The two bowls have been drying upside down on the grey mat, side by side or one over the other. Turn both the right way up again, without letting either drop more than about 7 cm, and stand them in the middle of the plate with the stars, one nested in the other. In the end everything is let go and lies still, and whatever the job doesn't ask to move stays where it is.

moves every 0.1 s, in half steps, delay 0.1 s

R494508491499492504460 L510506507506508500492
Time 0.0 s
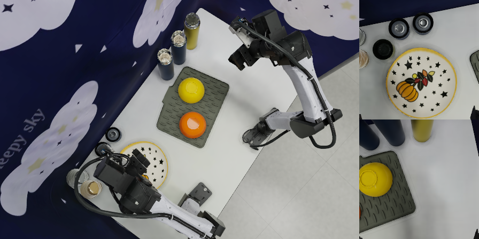C580 R548721350465588532570503571092 L457724250467590528571504570092

R490514482500484508460 L520514514510516499492
R483524469501470516463 L537522523517530500500
R480522457504460521481 L551520529524540502500
R478522449506452523492 L559520531528548503500
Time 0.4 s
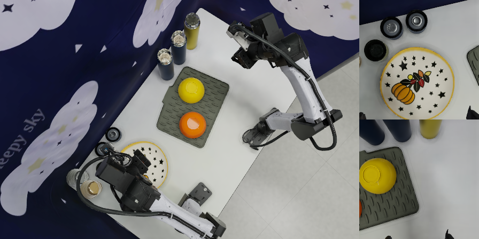C580 R547727347459588526563507577034 L460730252472590534577500564085

R472524446506448523500 L561522536530550502500
R469526446504446524500 L559524537530552502500
R469526449504446524500 L558524538530554502500
R469524449506446525500 L561522538530554502500
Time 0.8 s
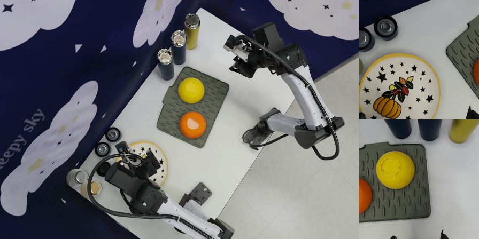C580 R543734339447584514543512590034 L468736256482585550589492545085

R469524449506448525500 L563522541531556503500
R468524448507446527500 L565520543534556503500
R466522449507446527500 L565520543534556503500
R466526449504446527500 L565520540533556502500
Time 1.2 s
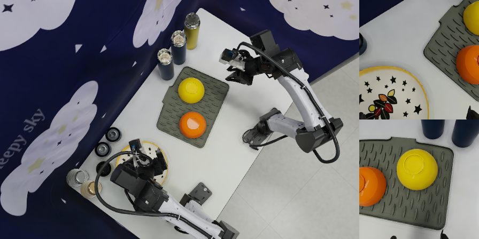C580 R540741331438578499518515597034 L475744260496578563597487522085

R463530449503444525500 L565520540533556502500
R463530449501446527500 L563524541534556500500
R465532450503446528500 L561526541534554500500
R463532449503446528500 L561528538533554499500
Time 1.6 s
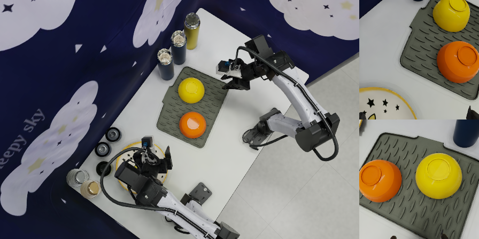C580 R537749324433572483494517598034 L482751265513570571599486496085

R465530450503446528500 L559528537533552499500
R466530452503446528500 L558526536535552499500
R468530453504448530500 L556526534535552499500
R468532453503448531500 L556526531534552497500
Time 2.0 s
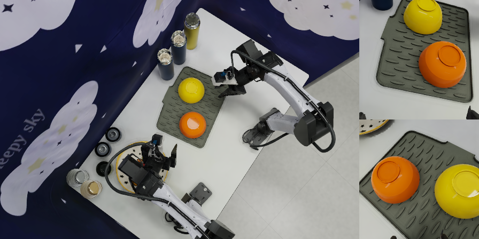C580 R533756317433566466468516593034 L489759270532561573595486471085

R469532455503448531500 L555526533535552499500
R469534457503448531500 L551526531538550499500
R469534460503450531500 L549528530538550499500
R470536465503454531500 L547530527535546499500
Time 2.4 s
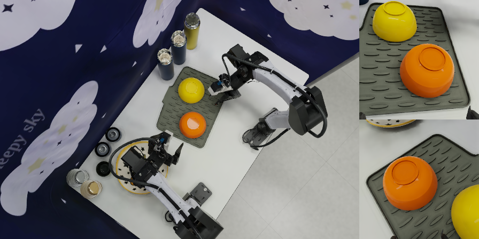C580 R530764311438559449445514582034 L495768275551552569584488447085

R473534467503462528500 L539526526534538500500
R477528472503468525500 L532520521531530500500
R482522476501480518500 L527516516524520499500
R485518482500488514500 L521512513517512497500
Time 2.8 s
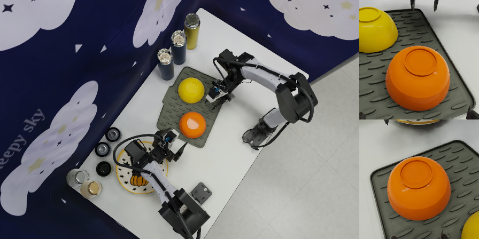C580 R528771307442555440431507572034 L499775278561546564574495433085

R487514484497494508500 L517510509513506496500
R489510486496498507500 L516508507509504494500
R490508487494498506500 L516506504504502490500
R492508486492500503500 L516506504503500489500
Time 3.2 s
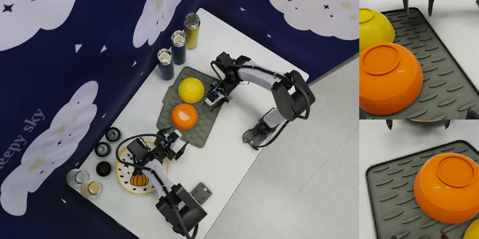C580 R527774306442555440429503571034 L500778279562545565573500431085

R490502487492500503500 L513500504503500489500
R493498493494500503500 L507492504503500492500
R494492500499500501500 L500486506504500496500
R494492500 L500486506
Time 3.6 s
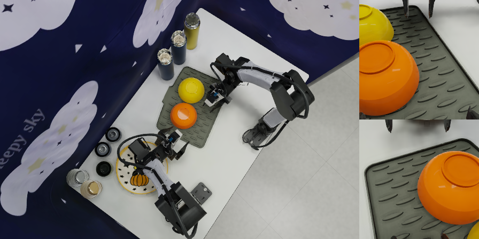C580 R527775305443555439429504571034 L501780279561545565573499432085

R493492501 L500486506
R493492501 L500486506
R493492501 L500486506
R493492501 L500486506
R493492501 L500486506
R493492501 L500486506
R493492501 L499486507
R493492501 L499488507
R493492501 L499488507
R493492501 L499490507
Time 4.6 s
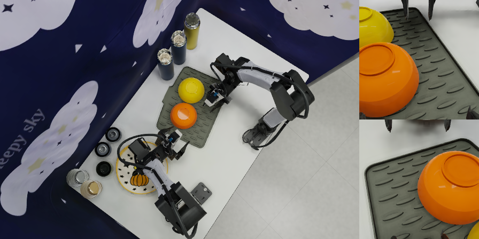C580 R527775305443555439429504571034 L501779279562544565573499432085

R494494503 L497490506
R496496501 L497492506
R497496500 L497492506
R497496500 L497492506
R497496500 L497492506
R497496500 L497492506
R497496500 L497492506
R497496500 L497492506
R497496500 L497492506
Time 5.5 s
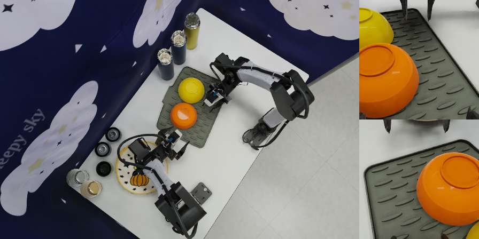C580 R527775305442555439429504571034 L501779279562543565573499431085

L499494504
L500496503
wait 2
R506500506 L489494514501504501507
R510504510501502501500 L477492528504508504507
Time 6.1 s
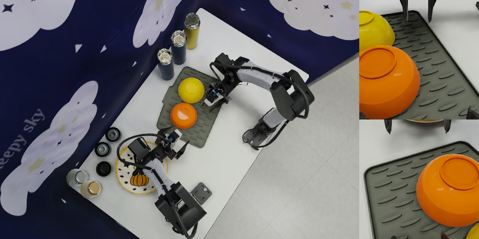C580 R526774305442554439429504570034 L500778281563543565572499431089

R517508514501504501500 L466504545506516503500
R521514516 L463518551507524504500
R525520514499504499500 L464536552507528507500
R525526514500504497500 L469546551511530511500
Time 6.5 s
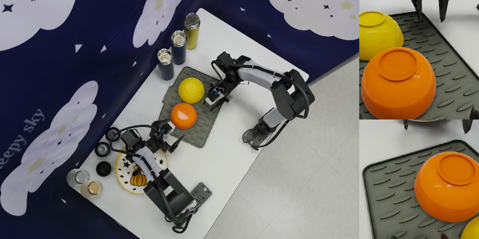C580 R528775308440554441431502572034 L493781290570542558565494425091

R524530513501504499500 L483558545511528514500
R524534513 L493570538510528513500
R525540506500502497500 L513564521503518508500
R525544503501504496500 L523556509501510504500
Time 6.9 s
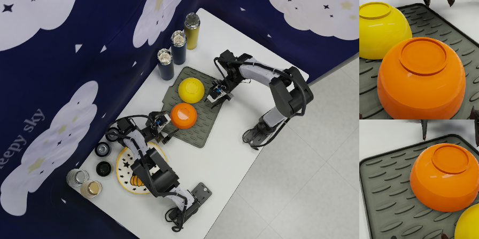C580 R529777311439554442432501573034 L491789296575542552557499418091

R524544499500504494500 L533528499501504504500
R525544497496504493500 L544514487
R524546496494506491500 L557506478493502496500
R521546493494506491500 L564496476494502497500
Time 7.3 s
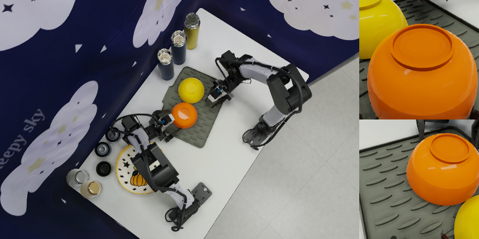C580 R530781312437554444433500575034 L496793297575542551555503417091

R520544489494506491500 L558490476
R518544487493506493500 L555492476493498496500
R520538486492506491500 L551494478493498496500
R518532485492506491500 L548498478490498496500
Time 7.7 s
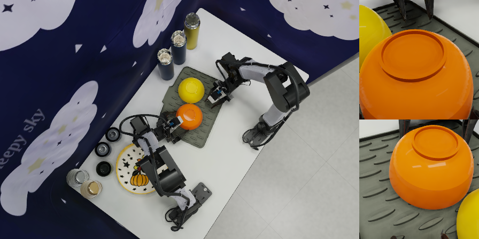C580 R530785312436554445434498575034 L503792296575542552555506417091

R517524486492504491500 L540500478489498494500
R516520487492504491500 L535502479489498497500
R516518487493504493500 L531504480490498499500
R517518489493502493500 L533506479490500499500
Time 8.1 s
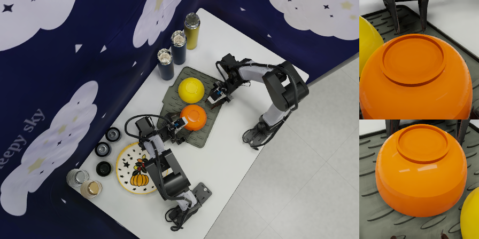C580 R530786312436554446435499576034 L508791295575541552555505417091

R518518487493502493500 L521506482490500499500
R517518489493502493500 L521508482492500500500
R516516487494502494500 L523508480493500501500
R514514486494500494500 L524512479490500501500
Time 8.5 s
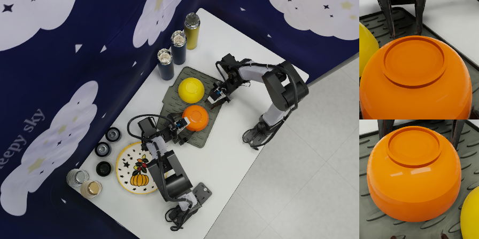C580 R530787312436554446435499576034 L510791294575540552556504417091

R514514483493500496500 L521516479487500499500
R513514484493500496500 L516518482489500500500
R514514486493502496500 L514518480489500500500
R513514487493502496500 L514518480490500501500
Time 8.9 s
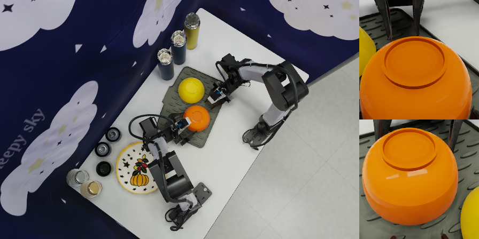C580 R530787312436554446435499576034 L510791294575540552556503417091

R514514486494502494500 L514518480490500501500
R514514486494502494500 L514516480490500501500
R514514486494502494500 L514516480490500501500
R514512486494500494500 L514516480490500501500
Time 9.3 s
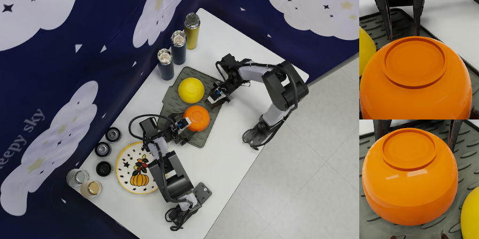C580 R530787312436554446435500576034 L510791294575540552556503417091

R516512485494500494500 L514516480490500501500
R514512486496500496500 L514516480490500501500
R514514486496500496500 L514516480490500501500
R514514486496500496500 L514516480490500501500
R514514486494500494500 L514516480490502501500
R514512486494500494500 L514516480490502501500
R514512486496500496500 L513516482492502503500
R513514487496500496500 L513516482492500503500
R514514486496500496500 L513516482490500501500
R514512466496502496492 L497518480490496501492
R513512445494504494492 L480520477489490503492
R503506443492506494500 L493520482490488504493
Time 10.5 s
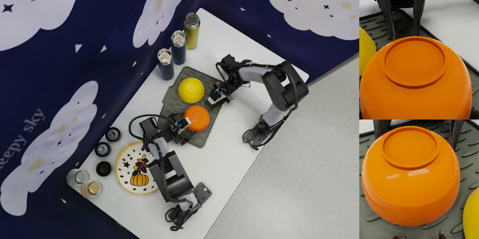C580 R530788309436554446435499576027 L510791294575540552556502417091

R492498460492508494500 L506520483490484504504
R487498473490510493500 L514516483487484504490
R486498469489506491500 L514514483484484504488
R494502466486502491500 L516512485484490504489
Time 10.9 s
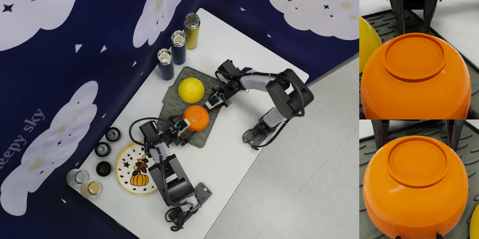C580 R527787308434556451439497579026 L509791293570540559563503423085

R499502465486500494500 L518508485486496503490
R502502465487496499500 L520504489487500501490
R502502465489496500500 L520500489489500500490
R502502465489494500500 L521496490492500500490
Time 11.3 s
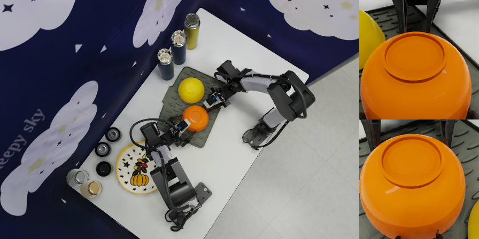C580 R526787308434557452441500581026 L509791293568543560565503424085

R504502465489494500500 L521492490493502499490
R506502466490494501500 L524488490493502496490
R506502466490494501500 L524484493496502496490
R509502469490494501500 L527478496494504494490
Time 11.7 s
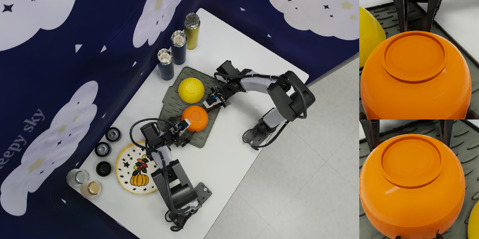C580 R526787308434557452441500581026 L509791292566545560566503425083

R513502473490492501500 L531472497496504493490
R517502475490492501500 L534466503494504497490
R517500480492494503500 L537464506493504499490
R514500489493494504500 L538458510494506503490
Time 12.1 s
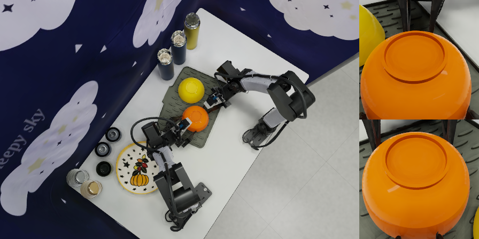C580 R527787307435557450440502580026 L510789292564550558567500426083

R514500492494496506500 L538456513494508506490
R514500494494496506500 L538456516496508507490
R516500496496496504500 L538456519497508508490
R510500496496494504500 L532456519499508510490
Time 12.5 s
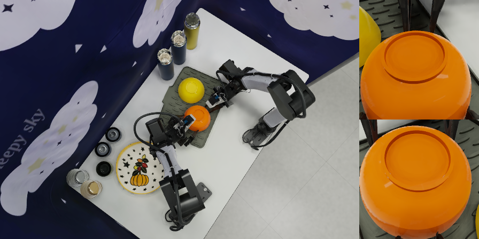C580 R530787308435557449440504580026 L512786293560560553567497426081

R504498496497494506500 L527456518497508511490
R501498496496496507500 L524460521499508513494
R501498496496496507500 L524462521499508513495
R501498496496496507500 L525462526499508516495
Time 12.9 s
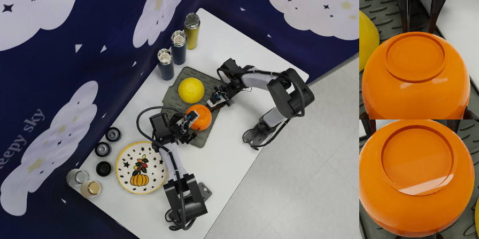C580 R530787308435557449440503580026 L513783294557567548567496426079

R501498496496496507500 L525460528497508517505
R503498500496498507500 L530460530496508518500
R503498500494498506500 L535460530496506518500
R504498501494498506500 L539462531496506518500
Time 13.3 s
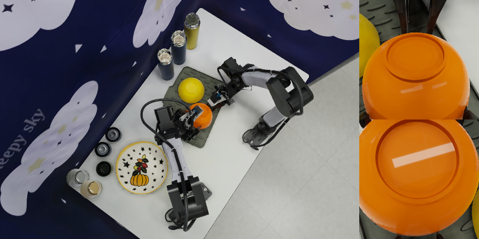C580 R531788310436557449440503580026 L514779296550576541566497425078

R504498504496496507500 L541464530494504520500
R504496504496496507515 L544468530493504518500
R503496506496496510515 L545476528491504517500
R501490504496498510518 L541488524487502518500
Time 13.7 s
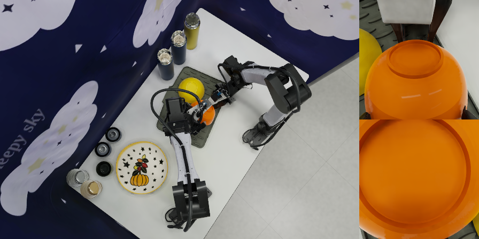C580 R532789311437558448438504579041 L520772301543582538563502423075

R499488507496500510511 L531504517480498520500
R500488503497500508509 L521508516482496521500
R501492504497502508500 L514510514482496521500
R503494503497502508500 L510508510484496518500
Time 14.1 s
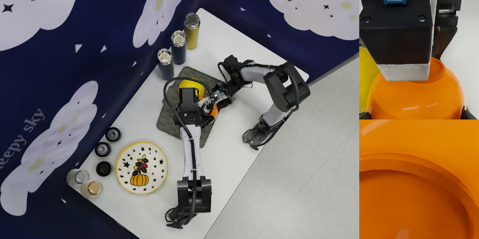C580 R533788311437557447437504578055 L525769305536588531562502422074

R503494503496502507500 L506510509489496514500
R503494500496502507500 L503508508490496513514
R506498500497502506500 L501506510490496513500
R508502500 L499500516493496516493
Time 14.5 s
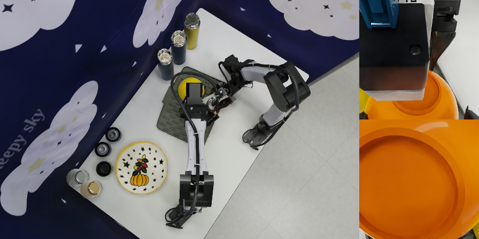C580 R532787311435554446437503578055 L528769305533591525562500422087

R511504500 L497500517493496516486
R510506499 L494502514494496514493
R510506499 L493506510497496511500
R511506497 L490508504499496510500
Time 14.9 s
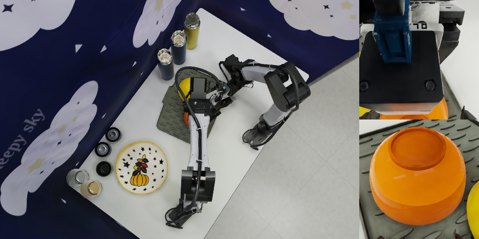C580 R532787311435554447438502578055 L529767307530592524562500422074

R511506497 L490508501497498508500
R511506497 L490508501497498508500
R511506497 L492508503497498508500
R511506497 L492508503497498508500
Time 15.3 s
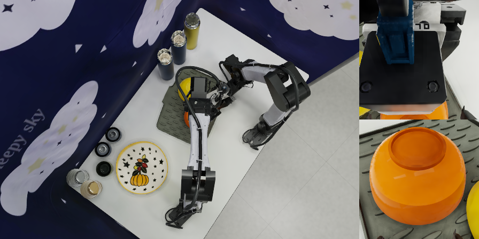C580 R533787312435554447438501578055 L529767307529593524562500422074

R510506496 L492508503499498507500
R509506494 L492508503500498508500
R509506494 L492508500499498507500
R509506494 L492510500497498508500
R509506494 L492510500499498507500
R509506494 L492508500499498507500
R506506494 L492510500497498508500
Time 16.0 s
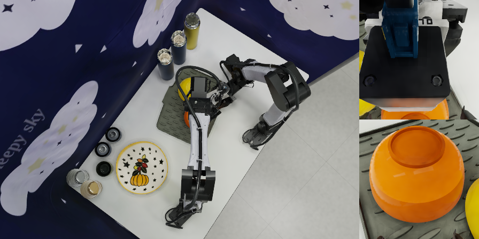C580 R533787312434554447438501578055 L529767307529593524562500422074

R507506493 L492510500497498508500
R506506494 L492508500499498507500
R504506493 L492508500499498507500
R504506493 L492508500499498507500
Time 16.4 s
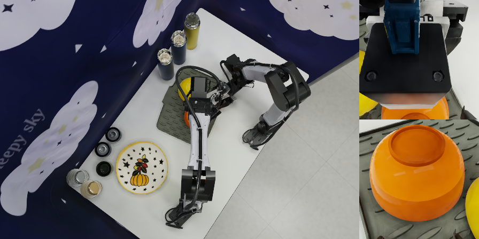C580 R533787312434554447438501578055 L529767307529593524562500422074

R504504493 L492510500499498507500
R504504493 L492508500499498507500
R503504494497500497464 L484508490504500496513
R501504493499500496464 L479506482511502486513
R500504494501498496484 L465510464517502475507
R499506493503498494500 L452502455526504469500
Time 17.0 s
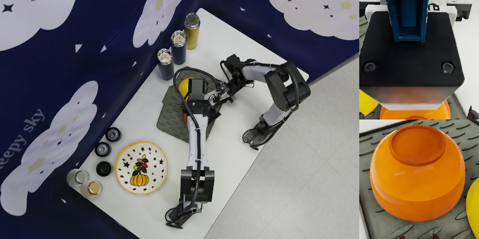C580 R533787312434554447438501578020 L526770306535590527563499423087

R500506497507498493500 L451500450531506463500
R500508497507498493500 L456506447533510462500
R500508497509498492500 L463514449533512462500
R500506497507498493500 L468518450534512461500
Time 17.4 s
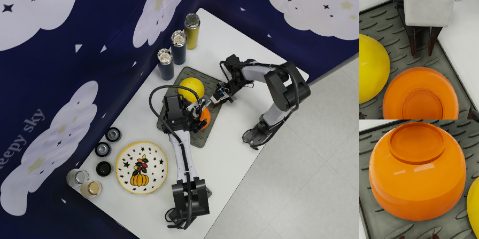C580 R533788312435555448438502578020 L516773300550576542565499424087

R500506494507498493500 L473528453534512461500
R500504494507496493500 L478536455534512458500
R500504494507496493500 L485542459534512458500
R500502497506498494500 L490552462531512458500
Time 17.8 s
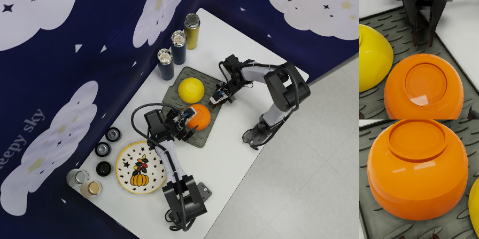C580 R533789312437557448437502578020 L509779296564555554564500424087

R499502499507498496500 L500536469523510469500
R499502499507498496500 L507530476518508476500
R499500499507498496500 L506528483517506483500
R499500499507498496500 L504536482511504486500
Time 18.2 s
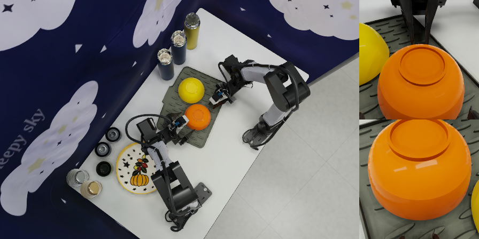C580 R533789311438558448437503578020 L508785294572540557562500421087

R497500500507498496500 L509538480503502489500
R497500500506498497500 L511532483501502493500
R497500500506498497500 L511530486
R497500500507498499500 L513530484496502496500
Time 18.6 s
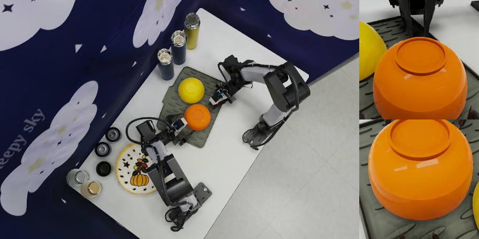C580 R533789311438558447437503578020 L508789294574535558561501421087

R497500500507498499500 L511526483493502496500
R499498499504500499500 L506524489494500500500
R500498494499500499500 L503522494494500506500
R500498494 L501520496493500507500
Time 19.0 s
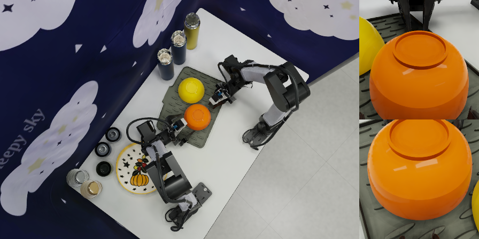C580 R533789311438559448437503578020 L508791294574535557561500421087

R499498496 L499520496491498506500
R499498496 L499518496494500506500
R499498496 L500516494496500504500
R499498496 L500516497496500504500
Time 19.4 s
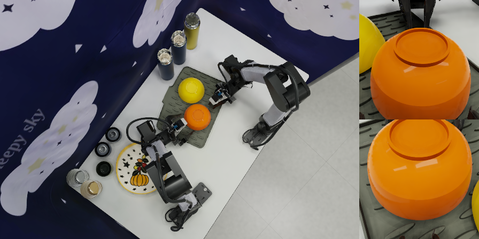C580 R533789311438559448437503578020 L508791294574536557561500421087

R499498496 L500516497496500504500
R499498496 L501516496496500504500
L501514496496500504500
L501514496494500503500
L501514496494500503500
L500514497
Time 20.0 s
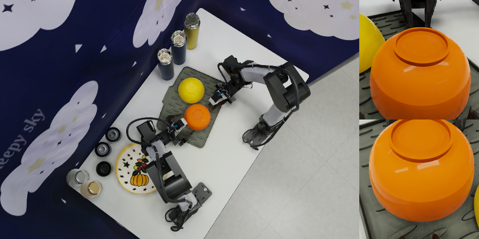C580 R533789311438559447437503578020 L508791294574536557561500421087

L500514497
L500514497
L500514497
R494500491499498501500 L506516503
R487498484 L511514509497502503500
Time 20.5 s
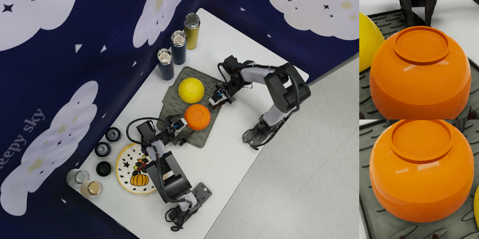C580 R533789310439559447437503577020 L508792293573537557561499421087

R482498479497496503500 L521512504499504501500
R480496477 L528510497
R482498476 L526508489496502499487
R482498470493498501500 L526510480493502499486
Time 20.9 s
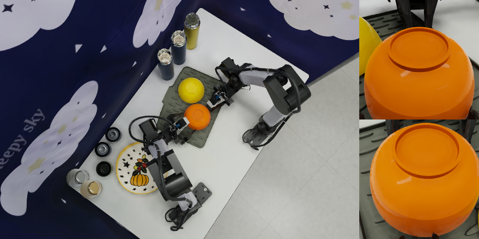C580 R530789309438559448436500577020 L510793295574537556560501420084

R489498469489496500500 L524506482494504500490
R489498469487494501500 L526504480494504500490
R489498469489492503500 L524502482494504500490
R487498467489492503500 L524500482494504500490
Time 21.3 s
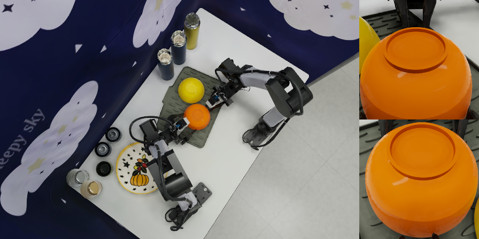C580 R530789309438560450438501578020 L510793295574537557560501420084

R487498467490492504500 L526498483
R487498467490492504500 L524496485
R489498469490490504500 L526492486
R489498469489490506500 L527490487
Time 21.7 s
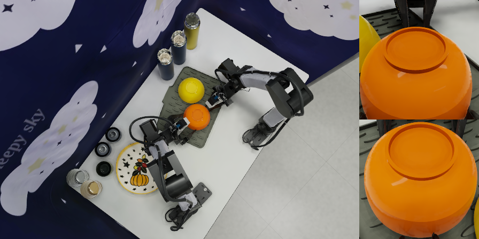C580 R529789309438561450438501578020 L510793294573538557561501421084

R490496470489490506500 L528484492496506501490
R493492470489490506500 L531476494494506503490
R494490472489490506500 L534470500494506506490
R496488473487490507500 L534466506496506504492
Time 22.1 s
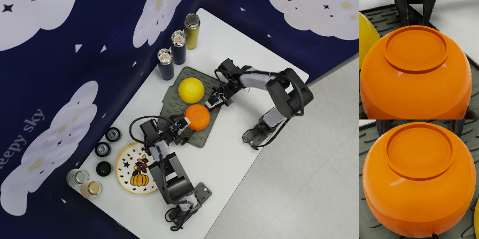C580 R529789309438561450438501578020 L510792294570544555562500421082

R496490476487490507500 L537462511497508503493
R496490479487492510500 L538458516500508503493
R496490482486492511500 L541456521500508503490
R496492482484492513500 L544454524501510504490
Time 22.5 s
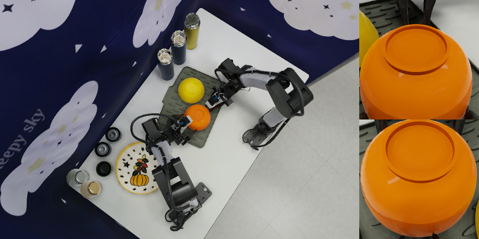C580 R530789309439561450437501578020 L511791293568550553563498422081

R496492484484492513500 L544450524499510510490
R496492484483492514500 L544448524497510514490
R496492487484492513500 L547448524496512518490
R494492489484492515500 L549450524496512521504
